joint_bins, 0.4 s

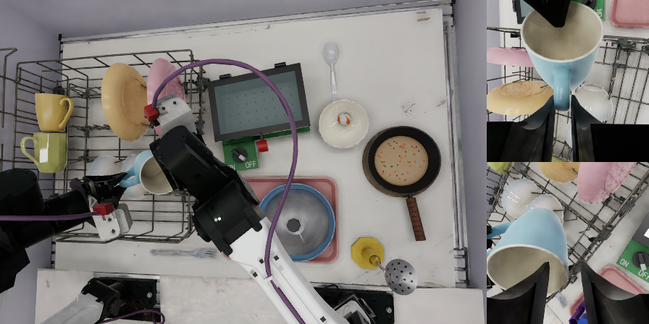R joints 38 103 104 -40 -17 20, 343 43 281, 39 69 -61, 55 -71 -45, 34. L joints -22 80 92 -63 23 62, 302 142 305, 39 -58 -72, -91 -10 -41, 14. Camera 288 -206 876, 8 19 -98, 0 -98 -19

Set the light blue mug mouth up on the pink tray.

128 128 127 128 125 128 84 128 128 128 128 128 128 0
